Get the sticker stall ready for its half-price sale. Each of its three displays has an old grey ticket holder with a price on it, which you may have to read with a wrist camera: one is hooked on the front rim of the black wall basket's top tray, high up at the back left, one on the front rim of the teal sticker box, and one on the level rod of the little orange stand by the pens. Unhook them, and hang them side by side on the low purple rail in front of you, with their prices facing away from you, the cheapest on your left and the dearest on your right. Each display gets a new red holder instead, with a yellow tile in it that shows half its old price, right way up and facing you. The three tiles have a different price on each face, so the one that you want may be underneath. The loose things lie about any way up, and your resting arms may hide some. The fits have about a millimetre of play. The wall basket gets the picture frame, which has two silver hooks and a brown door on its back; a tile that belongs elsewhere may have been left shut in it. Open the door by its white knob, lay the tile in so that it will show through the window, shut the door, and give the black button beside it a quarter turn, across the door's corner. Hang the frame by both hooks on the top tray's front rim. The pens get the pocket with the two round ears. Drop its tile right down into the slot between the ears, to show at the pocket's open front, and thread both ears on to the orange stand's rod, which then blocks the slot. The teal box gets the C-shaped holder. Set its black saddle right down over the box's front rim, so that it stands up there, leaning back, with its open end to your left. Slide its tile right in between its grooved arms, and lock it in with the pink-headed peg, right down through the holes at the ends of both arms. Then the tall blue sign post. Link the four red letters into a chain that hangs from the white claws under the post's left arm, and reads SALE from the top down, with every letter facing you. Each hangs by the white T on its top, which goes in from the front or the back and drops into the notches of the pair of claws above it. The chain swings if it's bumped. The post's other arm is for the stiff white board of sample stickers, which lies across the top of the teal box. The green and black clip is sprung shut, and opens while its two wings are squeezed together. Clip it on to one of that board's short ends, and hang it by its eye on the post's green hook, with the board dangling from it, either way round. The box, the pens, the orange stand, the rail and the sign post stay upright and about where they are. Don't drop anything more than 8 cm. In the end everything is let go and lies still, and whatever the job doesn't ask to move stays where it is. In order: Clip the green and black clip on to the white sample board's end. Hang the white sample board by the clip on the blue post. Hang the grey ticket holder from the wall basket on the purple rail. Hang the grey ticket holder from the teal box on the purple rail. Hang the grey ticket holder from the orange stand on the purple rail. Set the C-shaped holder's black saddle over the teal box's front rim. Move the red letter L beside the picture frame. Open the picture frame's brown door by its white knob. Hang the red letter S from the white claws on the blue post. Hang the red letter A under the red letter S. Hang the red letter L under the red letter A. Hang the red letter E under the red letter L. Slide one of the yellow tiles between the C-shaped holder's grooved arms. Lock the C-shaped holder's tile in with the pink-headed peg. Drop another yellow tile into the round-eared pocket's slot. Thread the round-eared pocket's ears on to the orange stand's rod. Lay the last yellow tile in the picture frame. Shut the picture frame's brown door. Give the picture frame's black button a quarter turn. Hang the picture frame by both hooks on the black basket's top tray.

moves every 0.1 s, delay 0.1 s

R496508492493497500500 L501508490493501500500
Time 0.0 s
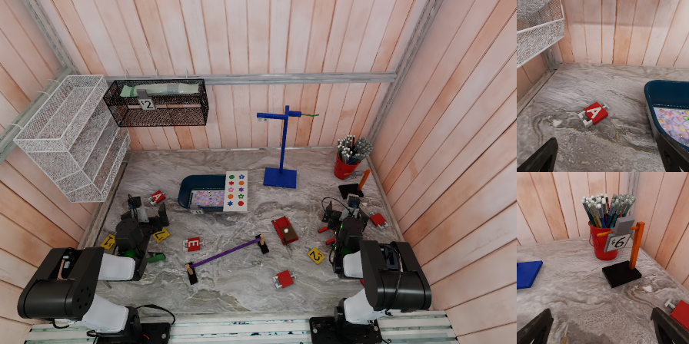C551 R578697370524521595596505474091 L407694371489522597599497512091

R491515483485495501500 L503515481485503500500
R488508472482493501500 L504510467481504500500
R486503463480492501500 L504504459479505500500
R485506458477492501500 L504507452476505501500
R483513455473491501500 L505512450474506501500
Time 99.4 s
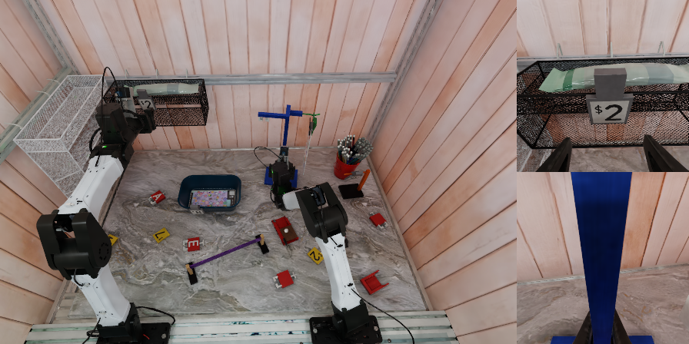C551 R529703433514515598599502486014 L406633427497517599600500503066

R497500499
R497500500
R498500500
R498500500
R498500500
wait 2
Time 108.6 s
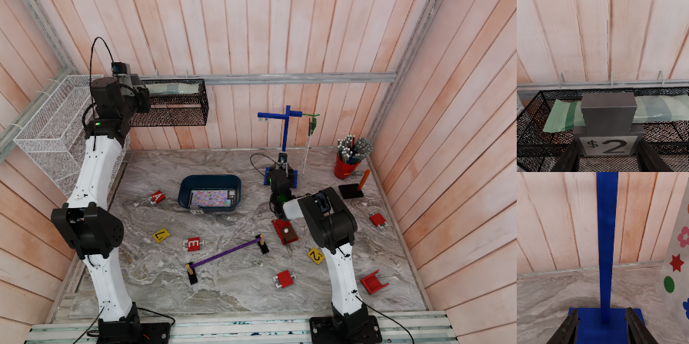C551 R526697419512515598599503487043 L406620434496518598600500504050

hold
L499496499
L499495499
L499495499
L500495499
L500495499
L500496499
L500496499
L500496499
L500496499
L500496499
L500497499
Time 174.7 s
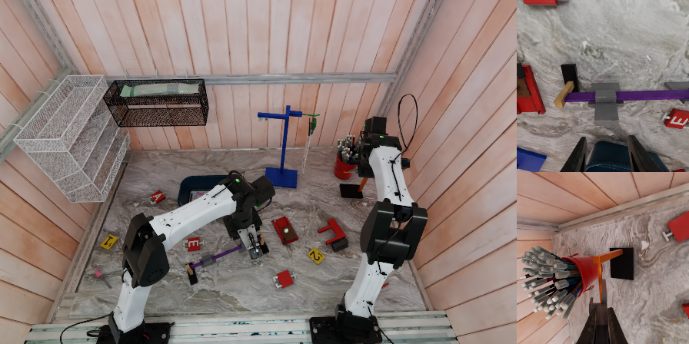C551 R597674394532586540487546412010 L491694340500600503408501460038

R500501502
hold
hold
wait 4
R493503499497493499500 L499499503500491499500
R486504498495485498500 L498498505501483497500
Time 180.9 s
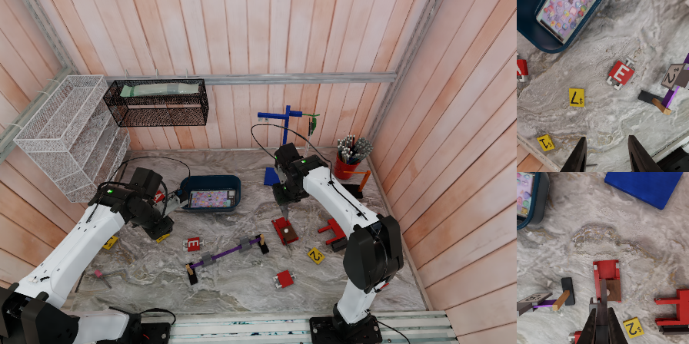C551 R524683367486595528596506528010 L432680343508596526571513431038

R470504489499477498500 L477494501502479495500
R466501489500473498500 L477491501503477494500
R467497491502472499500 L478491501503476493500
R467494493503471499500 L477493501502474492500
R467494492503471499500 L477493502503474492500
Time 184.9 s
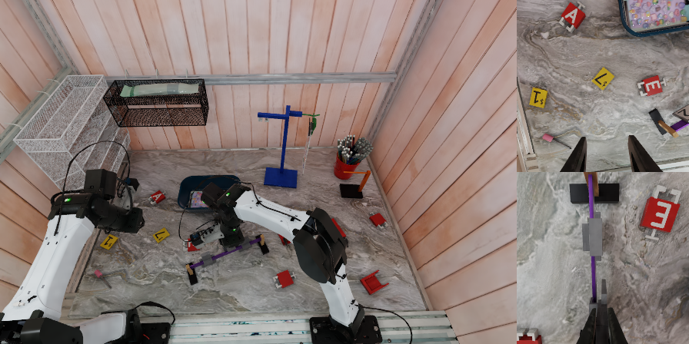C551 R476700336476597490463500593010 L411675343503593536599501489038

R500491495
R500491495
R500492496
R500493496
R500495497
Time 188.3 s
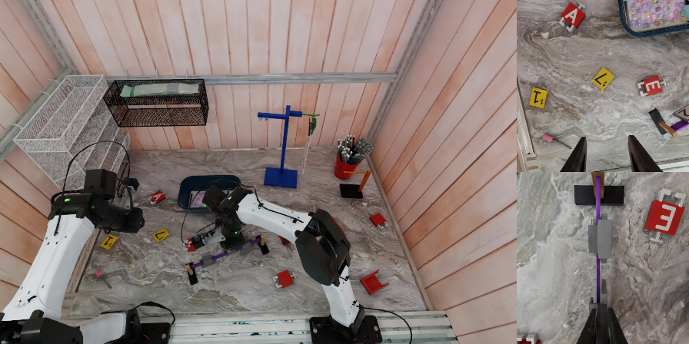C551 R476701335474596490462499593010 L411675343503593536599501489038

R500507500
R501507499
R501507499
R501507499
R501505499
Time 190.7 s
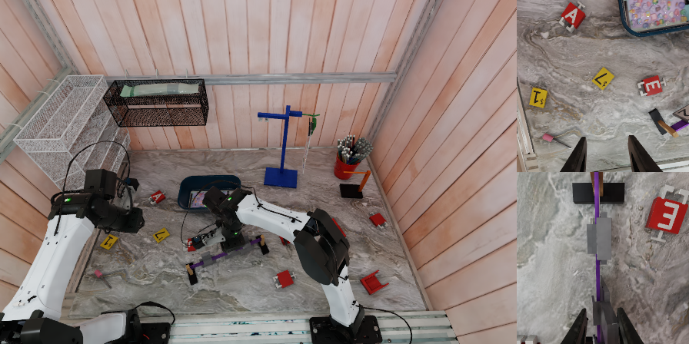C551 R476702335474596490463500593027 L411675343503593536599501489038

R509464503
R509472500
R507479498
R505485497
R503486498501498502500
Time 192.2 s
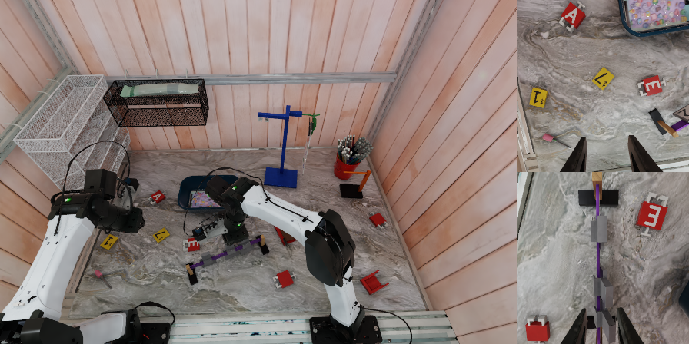C551 R479692336473596490463499593027 L411675343503593536599501489038

hold
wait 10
R508502502499509497526
R514502504498517495526
R528501508498522494513
R539497513499524495500
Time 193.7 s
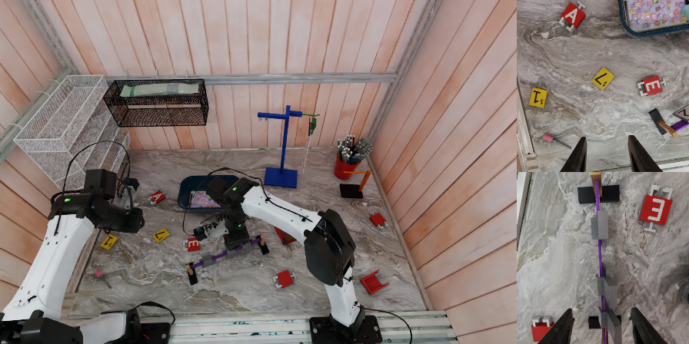C551 R481694336476596489472504596053 L411675343503593536599501489038

R534493512501520496500
R534490513502519497500
R536492512502520496500
R531496508501516496500
R535495510501518496500
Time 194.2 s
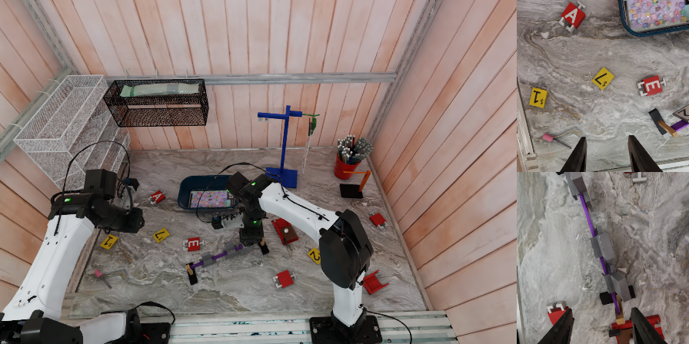C551 R495693339478597492494507600053 L411675343503593536599501489038

R538495511501519495500
R533496509501516495500
R536495510501517495500
R539496509501519494500
R534497506500516495500
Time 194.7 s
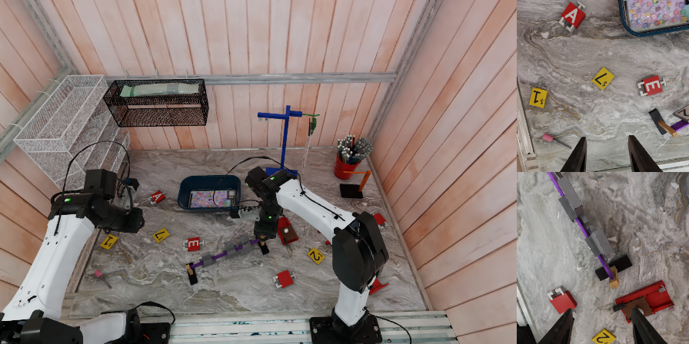C551 R507693343481598495516508598053 L411675343503593536599501489038

R537497508500517494500
R539498508500518494500
R534499505500516494500
R538500506500517494500
R540501507500518494500
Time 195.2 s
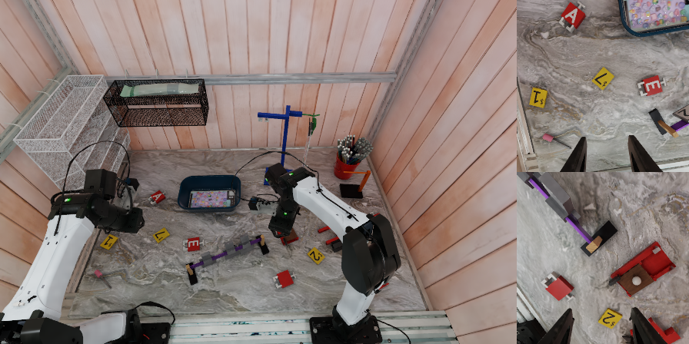C551 R521693346485599497537509592053 L411675343503593536599501489038

R534502506500515495500
R537504507500517494500
R538506508500518494500
R533505506500515494500
R535507509501515494500
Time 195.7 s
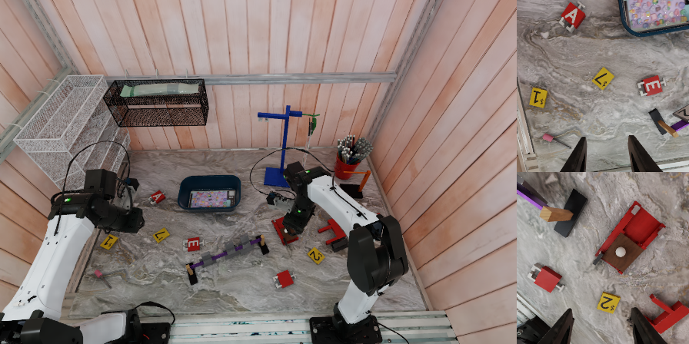C551 R534696348489599496556509582053 L411675343503593536599501489038

R537509511501516494500
R532508509501513495500
R536510511501514494500
R537513511501515494500
R532513509500513494500
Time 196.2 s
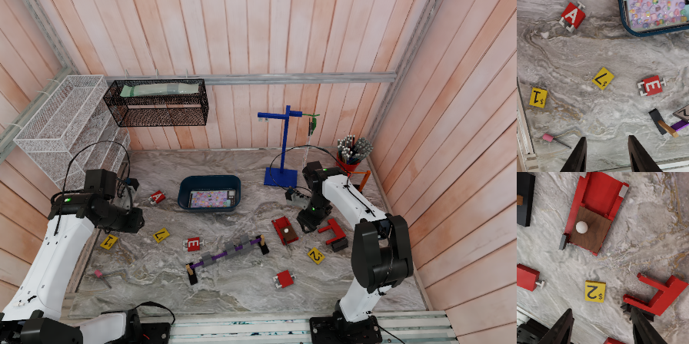C551 R547699351492600497571507570053 L411675343503593536599501489038

R536515510499514494500
R538518512499514493500
R533517510499512494500
R535518509498513494500
R533516509498513494500
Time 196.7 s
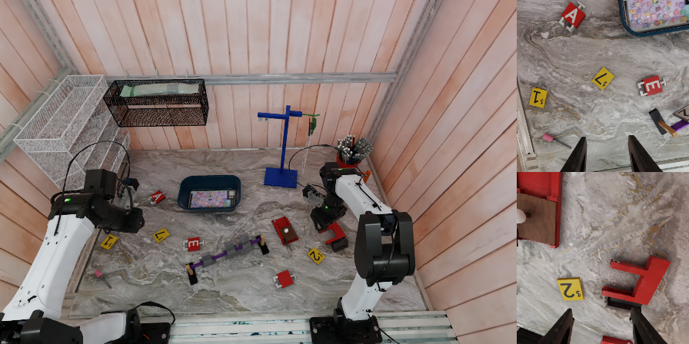C551 R560703354496600498583505556053 L411675343503593536599501489038

R533516509498512494500
R525511508499509494500
R521508508500507495500
R518506508500506495500
R519507508500507496500
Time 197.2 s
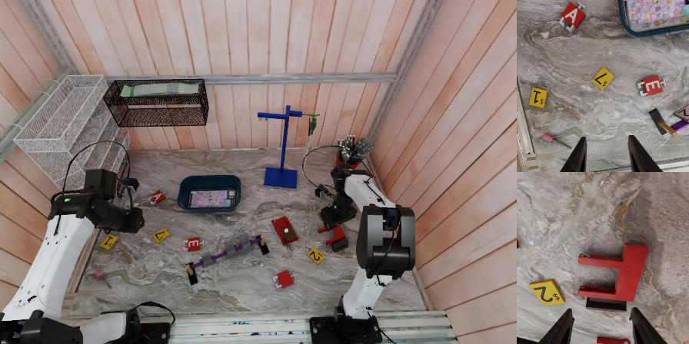C551 R569708355498600496589503545053 L411675343503593536599501489038

R519507508500506496500
R517505509500506496500
R514504509501505496500
R513503509500504496500
R514504508500504496500
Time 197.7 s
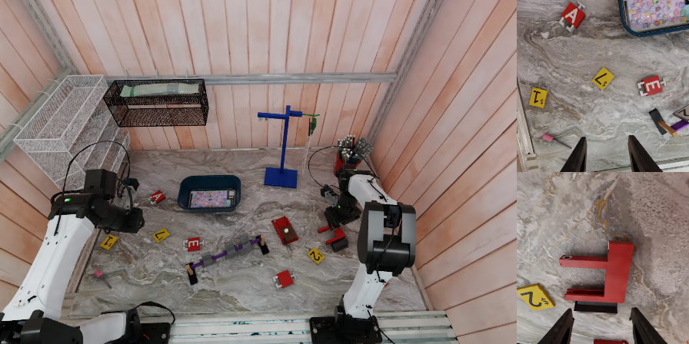C551 R573710356499600495592503539053 L411675343503593536599501489038

R514504508500504496500
R511503506500503496500
R508501506500502496500
R507500506500502496500
R506500506500502497500
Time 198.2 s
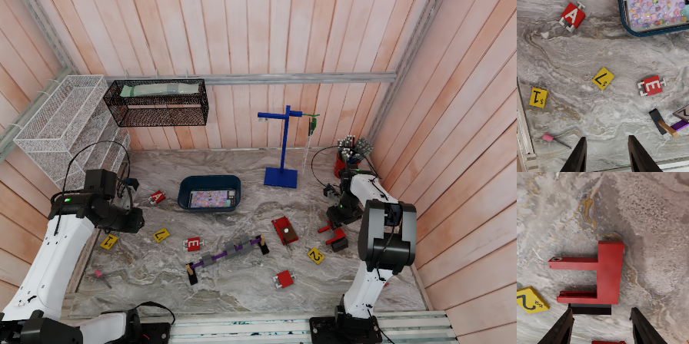C551 R575711357500600495593502537053 L411675343503593536599501489038

R506501505500501497500
R506501504500501497500
R505501503500501497500
R504501502
R502500502
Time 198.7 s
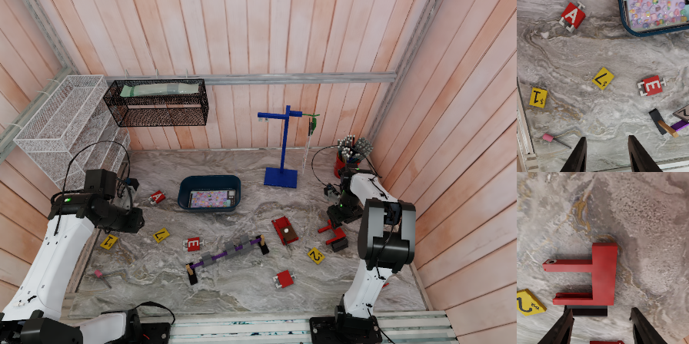C551 R576711358502600495593500536053 L411675343503593536599501489038

hold
hold
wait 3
R499505499
R499510499
R499517498
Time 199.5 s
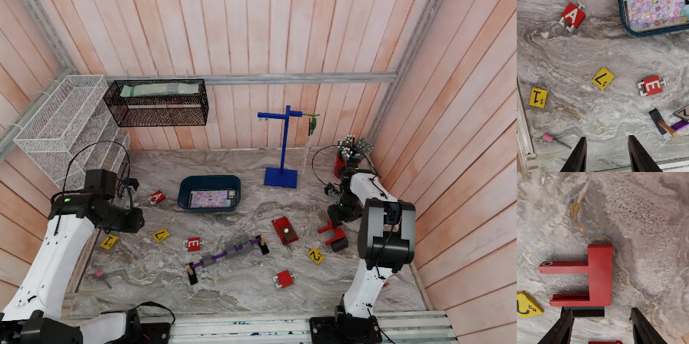C551 R577711359503600496593499535053 L411675343503593536599501489038

R499522495
R499523493
R499519495
R500514496499500501500
R500512496
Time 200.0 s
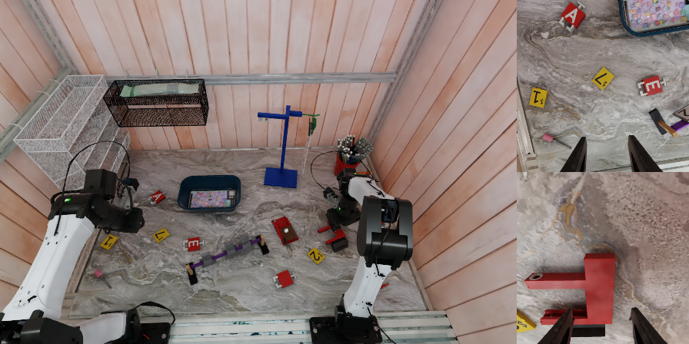C551 R577717359503600496594499535053 L411675343503593536599501489038

R500512495
R499514493
R499514493
R499513493
R499509494
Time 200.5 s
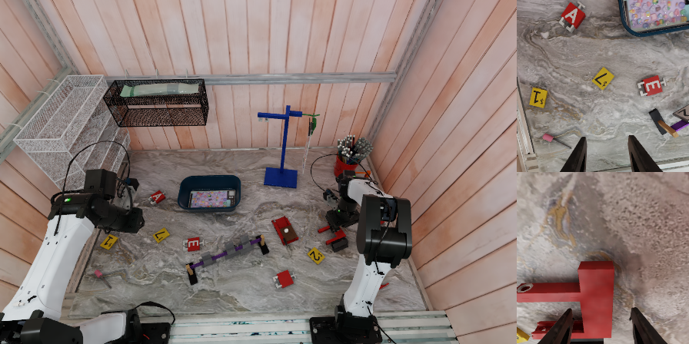C551 R577720359503600496594499535053 L411675343503593536599501489038

R499506494
R499505494
R499505493
R499505492
R499504493
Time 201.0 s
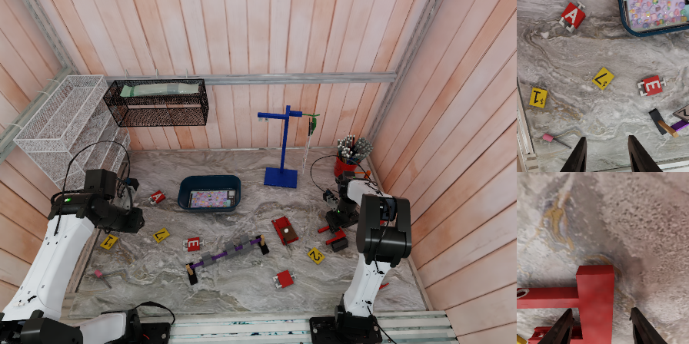C551 R577722359503600496594499535053 L411675343503593536599501489038

R499502496
hold
hold
hold
R500500499500499500468
R500500500500499500468
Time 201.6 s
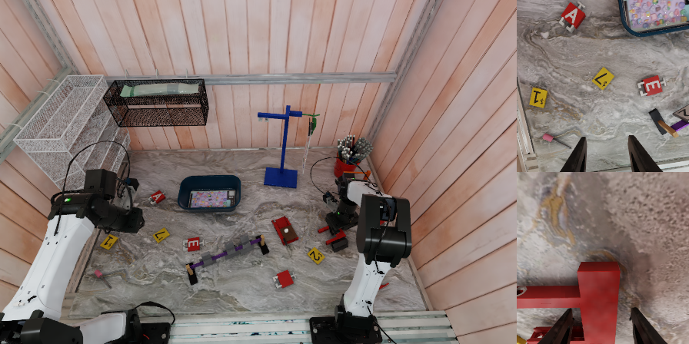C551 R577722358503600495594499535045 L411675343503593536599501489038

R500500500500499500484
R500499501500500500494
R500499501500500500494
R500499501500500500494
R500499500500500500504
hold
R499482501
R498464502
R498466502
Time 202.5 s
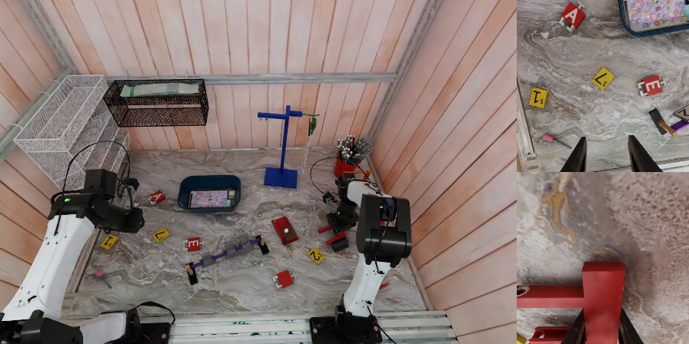C551 R577721357503600494594500535027 L411675343503593536599501489038

R498472502
R498483498
R498488498
R499488501
R499488502
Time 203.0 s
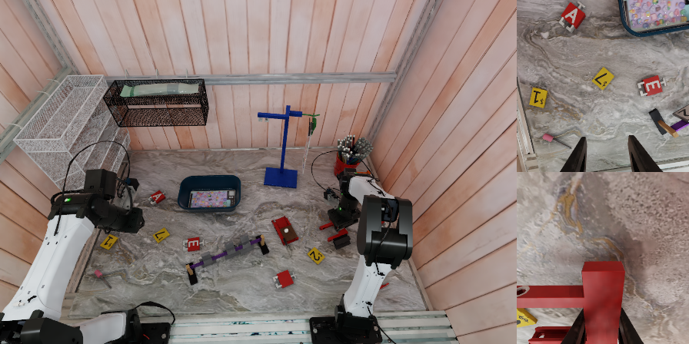C551 R577716357502600492594501535027 L411675343503593536599501489038

R500489503
R500491504
R500495503
hold
hold
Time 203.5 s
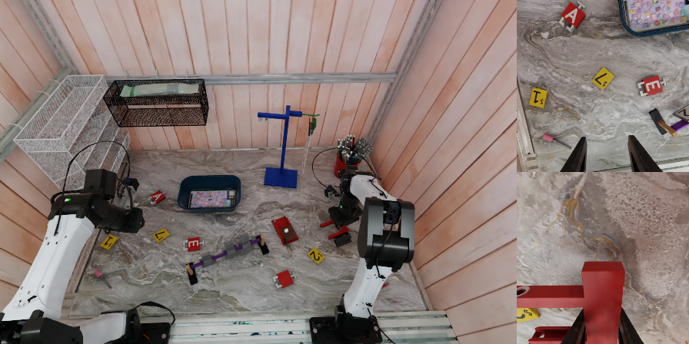C551 R577713358503600495594499535027 L411675343503593536599501489038

hold
R491498512507500501500
R483494524514501503500
R470488526519502504500
R462484522520503505500
R457483516518504505500
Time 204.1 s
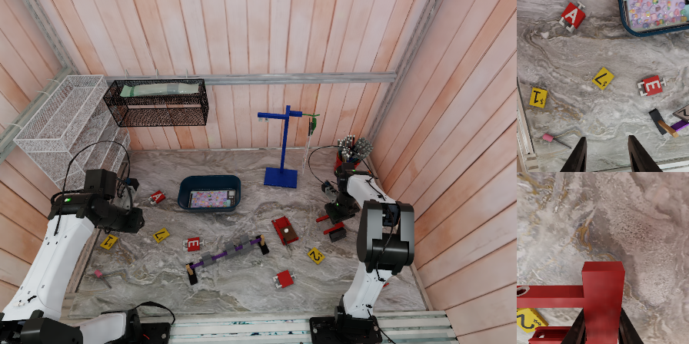C551 R572710363501600506594497534027 L411675343503593536599501489038

R466488513514504504500
R467489514514505504500
R467489513514506504500
R462485513516507504500
R469487513514506503500
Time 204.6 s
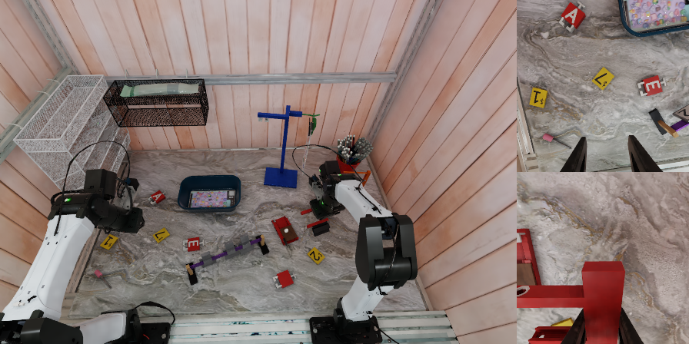C551 R557704365497597523595495531027 L411675343503593536599501489038

R471485514515507504500
R471486514515507503500
R466484514516507503500
R470485513515506503500
R471484515516507503500
